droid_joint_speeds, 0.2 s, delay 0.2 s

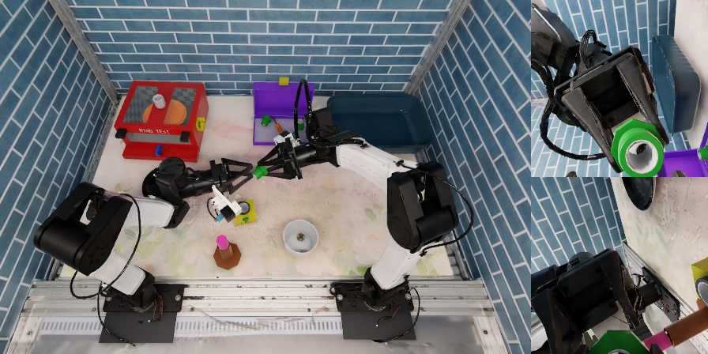R joints 23 101 69 -24 -68 52, 299 -15 182, -16 94 -31, -23 -34 -91, 33. L joints -24 92 28 67 49 96, 282 30 190, 26 -96 1, 13 2 -99, 53. Camera -118 -8 833, 51 -1 -86, -1 -100 1

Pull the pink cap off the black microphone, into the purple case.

[0.15, -0.01, 0.16, -0.38, 0.33, -0.79, 1.00, -0.02, -1.11, -0.31, -1.14, -0.26, -0.41, 0.42]
